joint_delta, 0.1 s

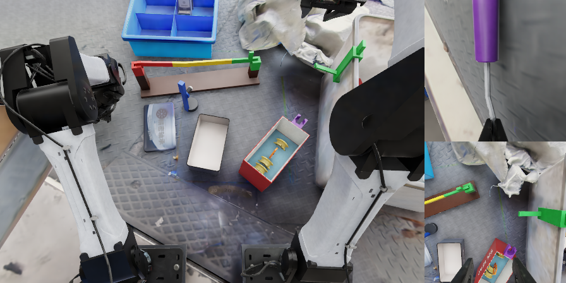R joints -3 121 137 -86 4 9, 456 -200 349, 33 -7 -94, -21 -98 0, 40. L joints 15 146 93 -37 -53 4, 386 408 43, -20 78 -60, 8 -60 -80, 5. Camera 56 4 659, 39 0 -92, -1 -100 0

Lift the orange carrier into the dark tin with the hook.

L496481494510455478495
